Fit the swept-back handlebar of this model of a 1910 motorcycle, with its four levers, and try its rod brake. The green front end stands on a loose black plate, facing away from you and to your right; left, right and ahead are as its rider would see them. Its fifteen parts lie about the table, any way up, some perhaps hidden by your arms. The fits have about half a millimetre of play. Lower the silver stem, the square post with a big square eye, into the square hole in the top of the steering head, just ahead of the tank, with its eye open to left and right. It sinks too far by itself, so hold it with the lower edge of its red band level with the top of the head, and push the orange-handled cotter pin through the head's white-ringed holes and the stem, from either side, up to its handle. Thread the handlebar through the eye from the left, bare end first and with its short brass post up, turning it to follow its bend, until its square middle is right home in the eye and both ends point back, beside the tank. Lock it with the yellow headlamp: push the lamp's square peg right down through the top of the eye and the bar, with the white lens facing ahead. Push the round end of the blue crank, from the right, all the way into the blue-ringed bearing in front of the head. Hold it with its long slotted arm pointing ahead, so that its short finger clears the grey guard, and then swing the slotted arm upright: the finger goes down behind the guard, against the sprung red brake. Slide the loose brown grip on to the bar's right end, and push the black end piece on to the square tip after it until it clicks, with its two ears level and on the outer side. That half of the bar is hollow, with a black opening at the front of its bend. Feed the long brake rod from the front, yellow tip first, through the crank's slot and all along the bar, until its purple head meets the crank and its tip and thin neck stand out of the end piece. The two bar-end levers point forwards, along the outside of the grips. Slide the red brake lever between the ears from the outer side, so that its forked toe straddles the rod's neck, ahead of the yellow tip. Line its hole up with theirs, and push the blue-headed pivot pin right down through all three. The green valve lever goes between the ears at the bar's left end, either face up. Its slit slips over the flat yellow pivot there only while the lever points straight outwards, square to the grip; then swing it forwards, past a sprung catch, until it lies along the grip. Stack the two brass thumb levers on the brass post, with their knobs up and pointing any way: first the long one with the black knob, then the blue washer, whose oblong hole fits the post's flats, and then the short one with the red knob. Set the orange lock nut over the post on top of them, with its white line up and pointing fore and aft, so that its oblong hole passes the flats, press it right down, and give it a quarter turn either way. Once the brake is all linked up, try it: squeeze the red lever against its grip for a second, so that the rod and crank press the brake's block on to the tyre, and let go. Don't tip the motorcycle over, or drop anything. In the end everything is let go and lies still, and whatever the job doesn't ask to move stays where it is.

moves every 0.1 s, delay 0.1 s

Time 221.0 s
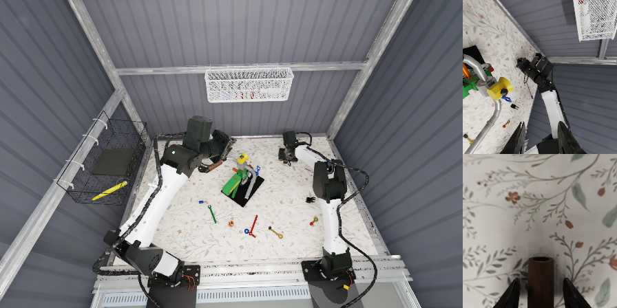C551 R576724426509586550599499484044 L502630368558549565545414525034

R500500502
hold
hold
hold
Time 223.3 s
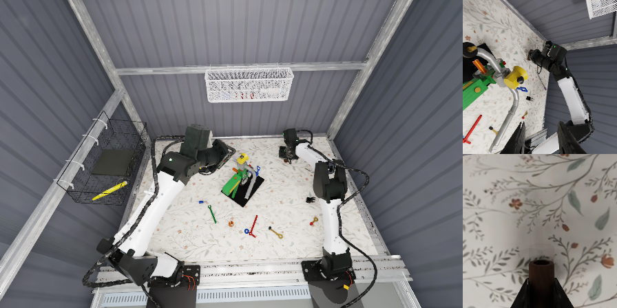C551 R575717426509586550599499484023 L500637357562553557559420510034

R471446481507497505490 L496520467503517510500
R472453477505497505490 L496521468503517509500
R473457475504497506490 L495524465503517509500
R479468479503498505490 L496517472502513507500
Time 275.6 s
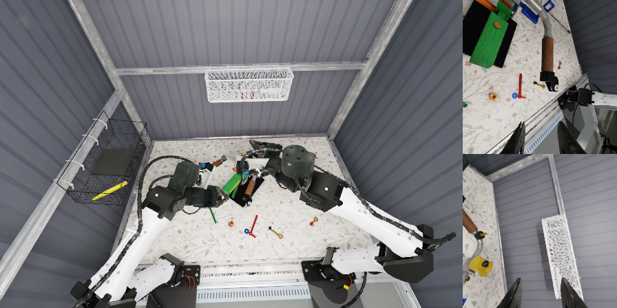C551 R513620353443516581517406530039 L493659326571564530571436469034

R519524530493509490500
R514524522493507490500
R515528520492506490500
R517529521492507489500
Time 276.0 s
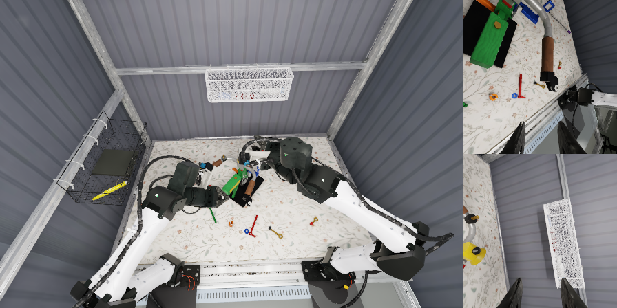C551 R518624362452523585514407533039 L493659326571564530571436469034

R522531527491509489500
R515525519493506491500
R516527518492505491500
R519528518491506490500
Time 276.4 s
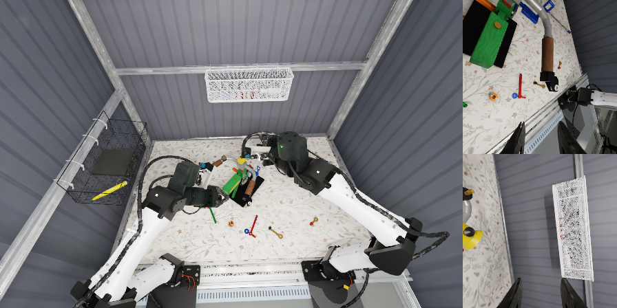C551 R523631370461531587510408537039 L493659326571564530571436469034

R524531524490508490500
R516527516491505492500
R518530514490505491500
R521530514489505491500
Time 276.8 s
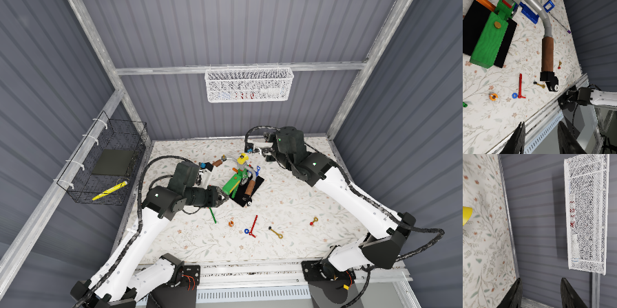C551 R529637378471539587507410543039 L493659326571564530571436469034

R527531519488507491500
R519527513490505493500
R519530510489504493500
R522531510488504492500
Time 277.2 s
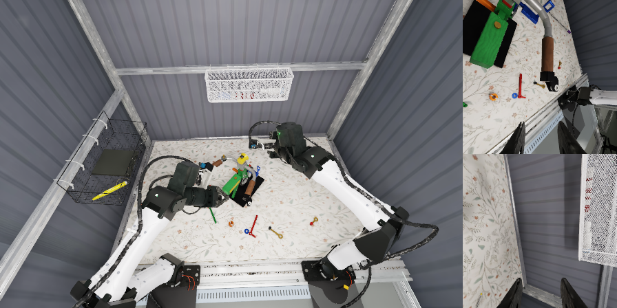C551 R536643384481547586506413548039 L493659326571564530571436469034

R529534515487506492500
R521528510489504493500
R521531506488504493500
R523530505488504494500
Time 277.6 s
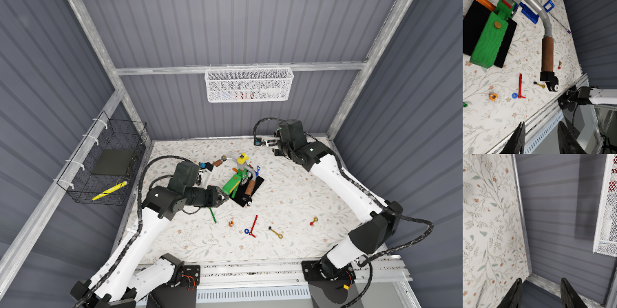C551 R545650390490554584505416555039 L493659326571564530571436469034

R530533509487506493500
R524528506488505495500
R523530504487504495500
R525531502486504495500
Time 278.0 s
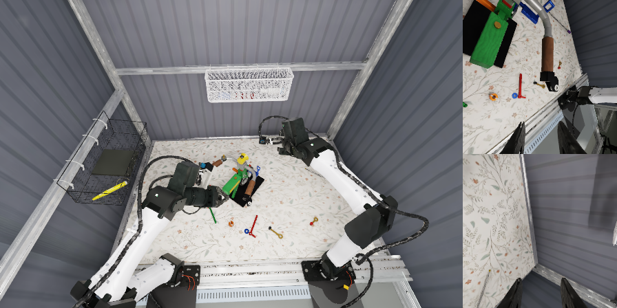C551 R553656395499560580507420560039 L493659326571564530571436469034

R532534504485506494500
R524529501487504495500
R524531498486504495500
R526531497485504496500
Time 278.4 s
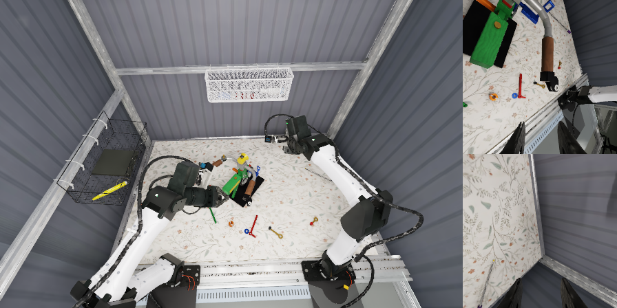C551 R562662398507567574509425566039 L493659326571564530571436469034

R534533499484506496500
R526529496486504496500
R525532493485504496500
R526532491484504497500
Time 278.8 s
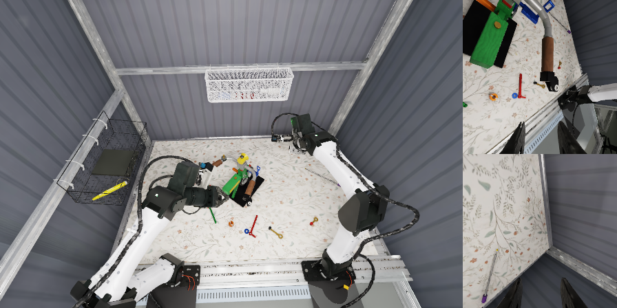C551 R572668401515572568512431571039 L493659326571564530571436469034

R533535493483506497500
R527530492485504497500
R526531489484504498500
R526531486484504498500
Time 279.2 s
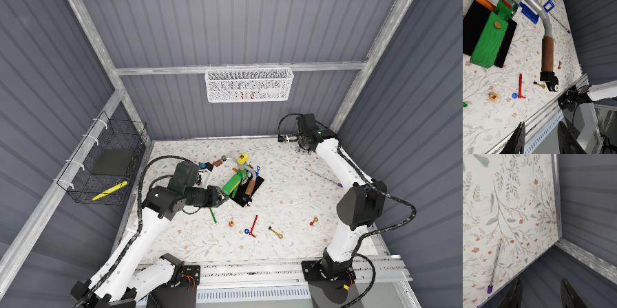C551 R582674402521577560517437576039 L493659326571564530571436469034

R532533487482506499500
R525530486484504499500
R526531484483504499500
R526531481483504500500
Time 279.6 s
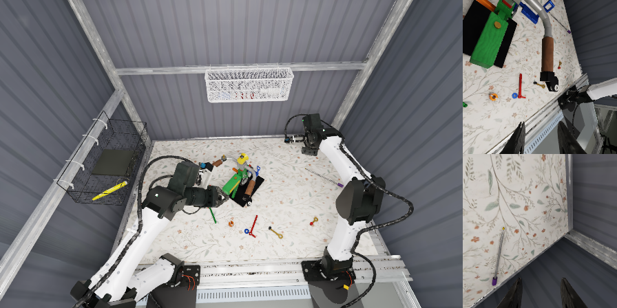C551 R592679402526581552522443579039 L493659326571564530571436469034

R532534480481506500500
R524530482483504500500
R524530479482505501500
R524530476482505501500
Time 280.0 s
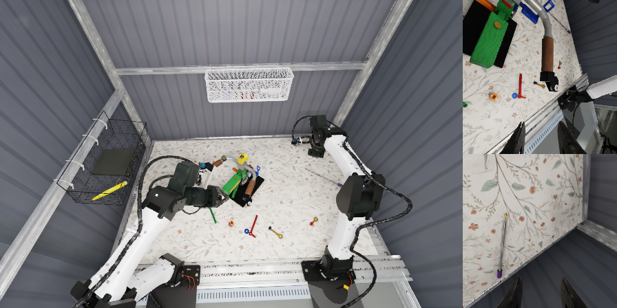C551 R602685401530586542528450582039 L493659326571564530571436469034

R530532474480506502500
R522528475482504502500
R522530473481505503500
R521530470481505503500
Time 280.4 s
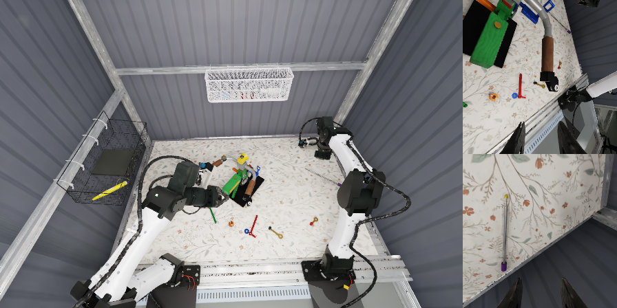C551 R612691399533589531535457583039 L493659326571564530571436469034

R526532468479506504500
R530535463478507505500
R531535460477508506500
R527534458477507506500
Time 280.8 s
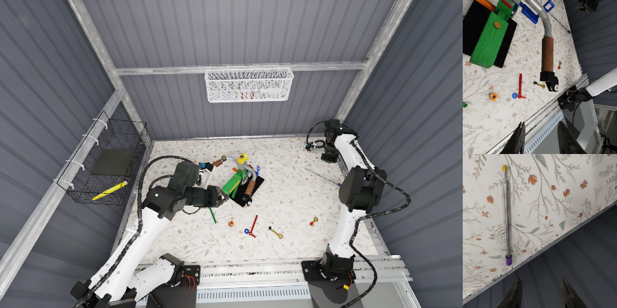C551 R623697395534592519544467584039 L493659326571564530571436469034

R522532458476507508500
R517530458477506509500
R511526461478505509500
R505524462480504509500
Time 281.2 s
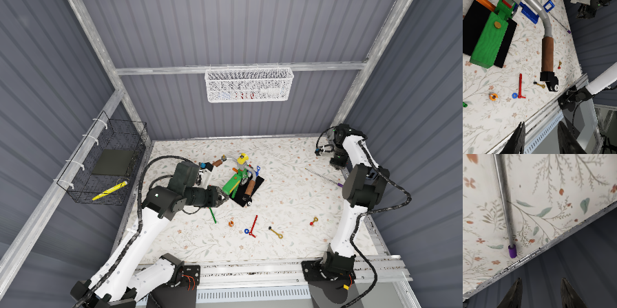C551 R634704389532595504553478582039 L493659326571564530571436469034

R501521465482503509500
R498520467483502508500
R497518469484502508500
R494517471485501507500
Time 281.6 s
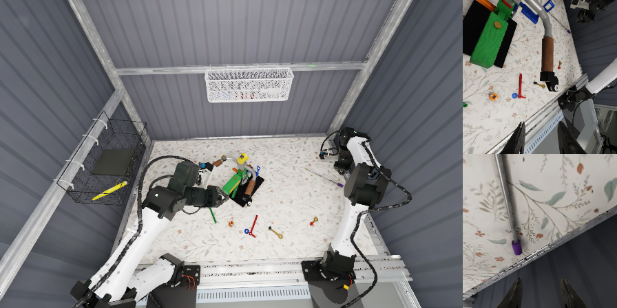C551 R638708386530595497557485581039 L493659326571564530571436469034

R492517473486500507500
R491517473486500507500
R491519472486500507500
R491521471485500507500
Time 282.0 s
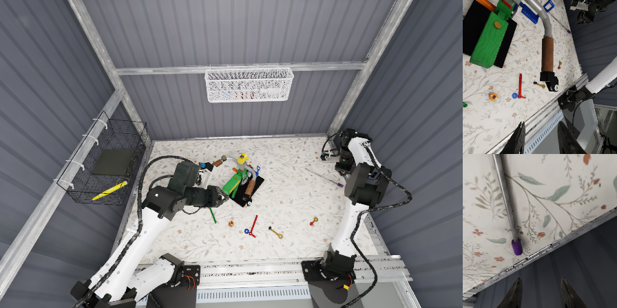C551 R639709385529596496558486580039 L493659326571564530571436469034

R491521471486499507500
R489520472486499507500
R489518473486499507500
R488515475487499507500
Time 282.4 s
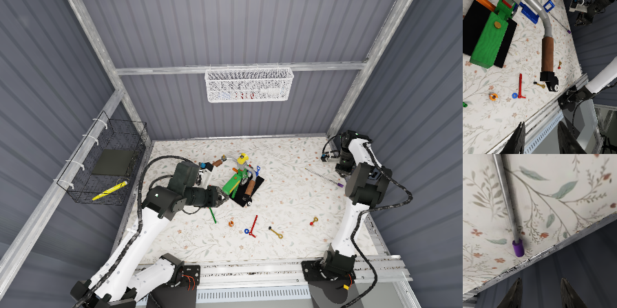C551 R640711384529596494559487580039 L493659326571564530571436469034

R488514475487499507500
R488514475487499507500
R488514475487499507500
R489513476488499506500
R491509479490499505500
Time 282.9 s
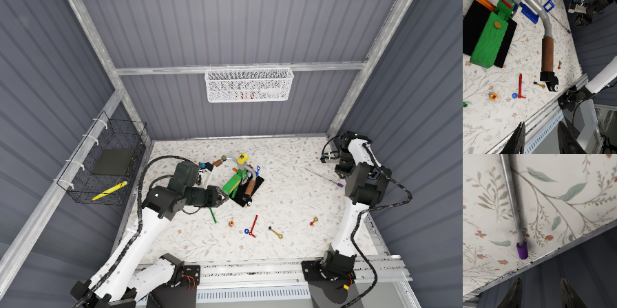C551 R638713382526596490559493581039 L493659326571564530571436469034

R494503485493499503500
R497499491496499502500
R498499495
R499499497
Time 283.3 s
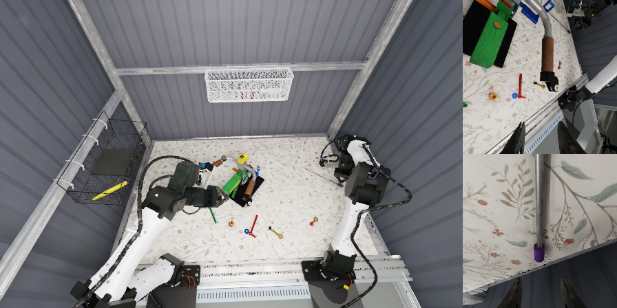C551 R637714378523596484558500581039 L493659326571564530571436469034

hold
hold
R501498501
R501498502
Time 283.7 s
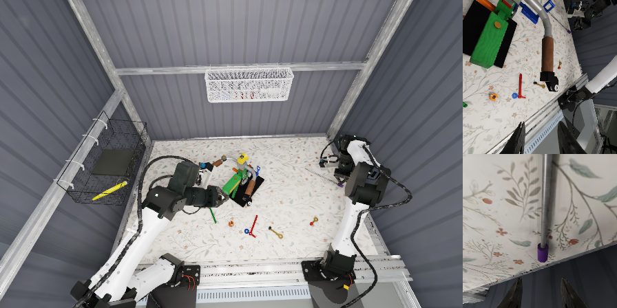C551 R637715377522596483558501582039 L493659326571564530571436469034

R501498501
R501498501
R501498501
R501498501
R500498502
R498498504502501501500
R496498506504502503500
R496497506504502503500
R497497505503501502500
R499497505503501500500
R500496504
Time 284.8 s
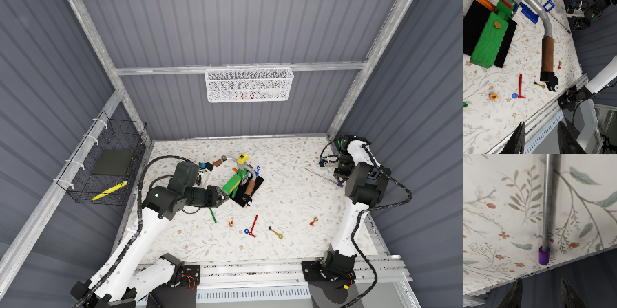C551 R636715378520597484558501581039 L493659326571564530571436469034

R500496504
R500496504
R500496504
R500496504
R500496503
R500497502
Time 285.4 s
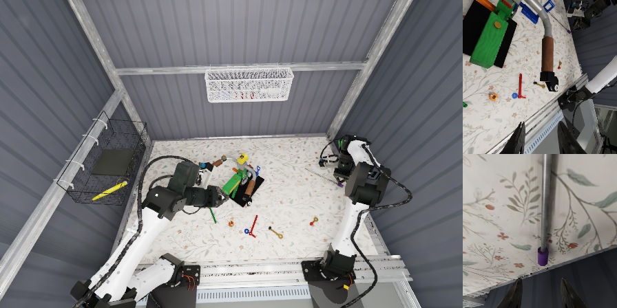C551 R636715378520597485558501581039 L493659326571564530571436469034

R500497502
R500497501
R500497501
R500497500
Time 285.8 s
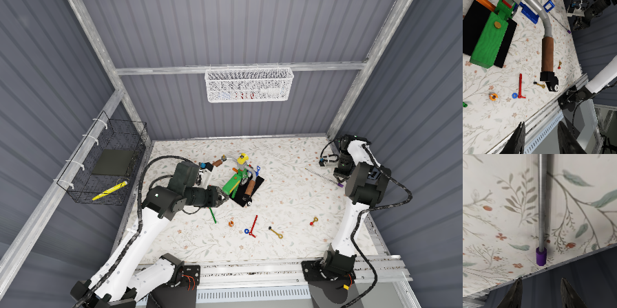C551 R636714379520597486559499581039 L493659326571564530571436469034

hold
hold
hold
hold
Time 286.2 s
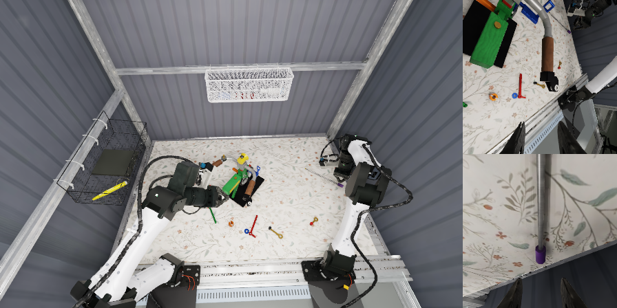C551 R636714379520597487559499581039 L493659326571564530571436469034

hold
R502506501
R504512502501499500500
R504518501
R504522498
R504518497
R505515498
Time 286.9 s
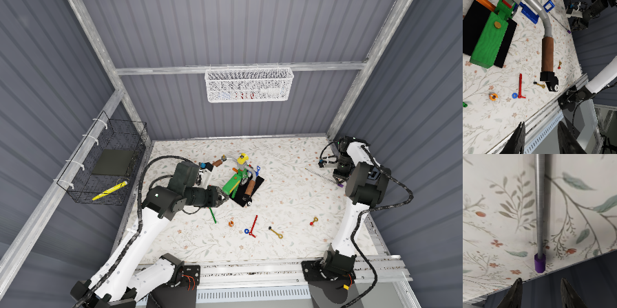C551 R636719379520597487559498581039 L493659326571564530571436469034

R505513499
R504513497
R504512497
R504512496498499500500
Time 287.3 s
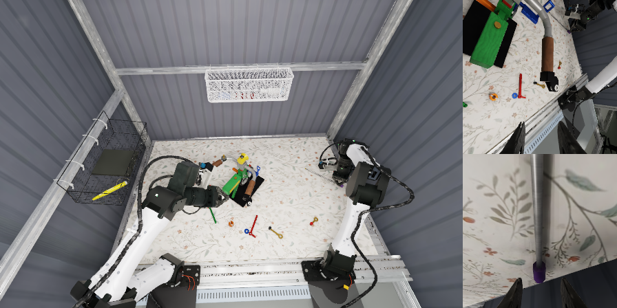C551 R637721378521597488559498581039 L493659326571564530571436469034

R504510497
R503511496
R503512495
R503512494497499501500
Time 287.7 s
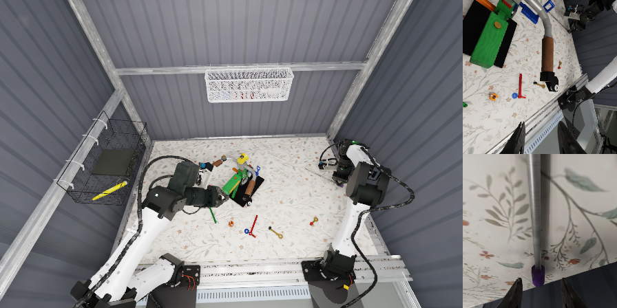C551 R637722379521597488559497580039 L493659326571564530571436469034

R503510495497499501500
R503509495
R502509496
R501509496498498501500
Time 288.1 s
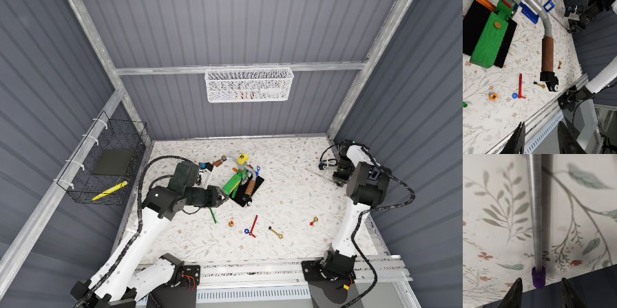C551 R638722378521597488559497580039 L493659326571564530571436469034

R501509496
R500508496
R500506498
R500504500
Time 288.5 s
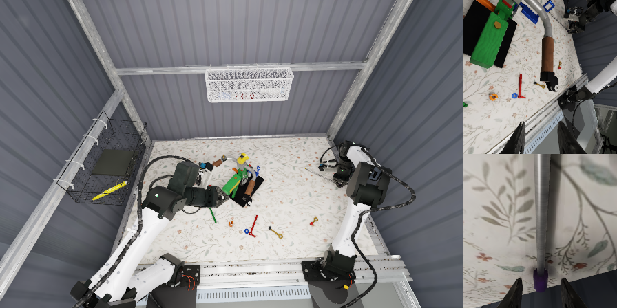C551 R638724378520597488558498581039 L493659326571564530571436469034

R500504499
R499504499
R499504499
R499504499
R499503499
hold
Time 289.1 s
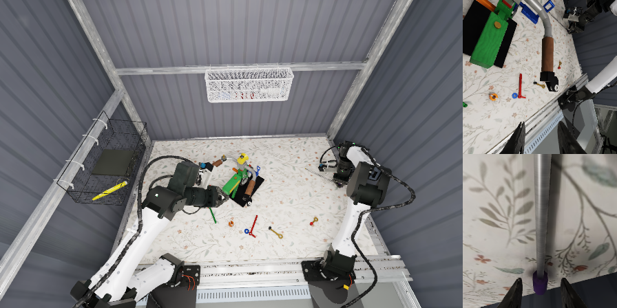C551 R638724377520597487558499581039 L493659326571564530571436469034

hold
hold
hold
R500500500500501500462
R500500500500501500462
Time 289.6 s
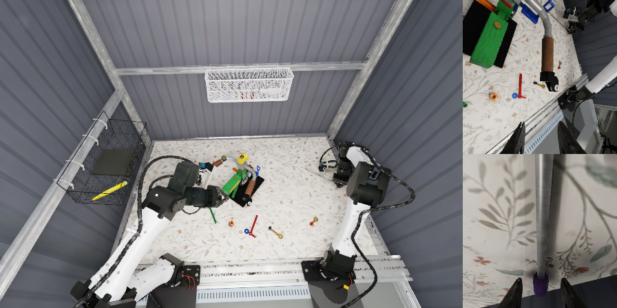C551 R638725377520597487558499581018 L493659326571564530571436469034

R500500500499501500483
R500500500500500500488
R500500500500500500488
R500499500500500500488
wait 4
R500499500500500500514
R500500500500500500514
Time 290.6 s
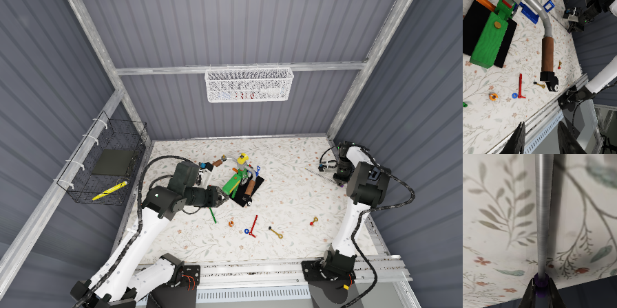C551 R638725377520597487558499581014 L493659326571564530571436469034

R500499500500500500512
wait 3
R503499499
R505499497
R507499495
R507499495
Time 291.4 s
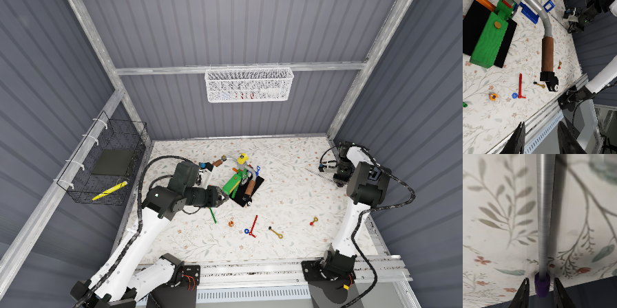C551 R639725377520597486559499581026 L493659326571564530571436469034

R505500496
R502499498
hold
R501498500
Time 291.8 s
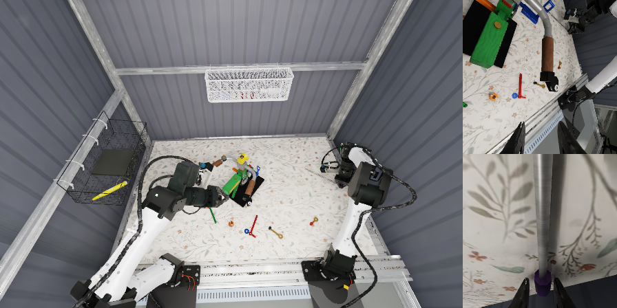C551 R640725376519597485560500580026 L493659326571564530571436469034

R501498501
R501497501
R501497501
R501497501
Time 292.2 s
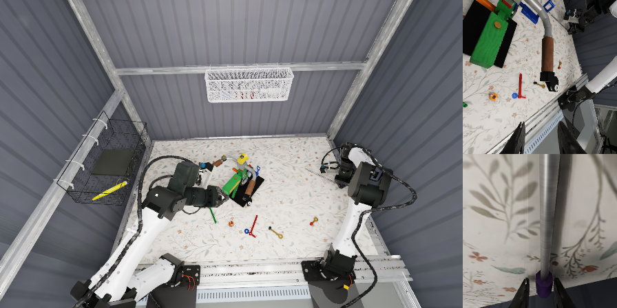C551 R640725375519597486558500581026 L493659326571564530571436469034

R501497501
R501497501
R501497501
R501497501
R501497501
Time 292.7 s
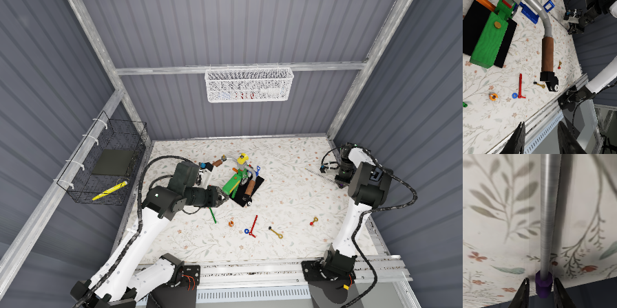C551 R640725376520597486558500581026 L493659326571564530571436469034

R501497501
R500497500
R500497500500501499475
R500497500500501499475
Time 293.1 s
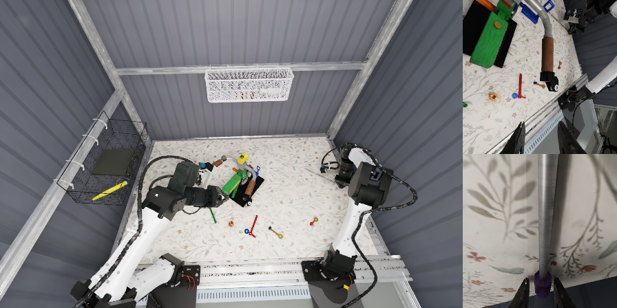C551 R640725376520597487558499581013 L493659326571564530571436469034

R500498500500501500488
R500499500500500500488
R499499500500500500488
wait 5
R498494500 L503501507507503501500
R496489499499501501490 L506501515514506503500
R495485502500500501490 L509504522520508504500
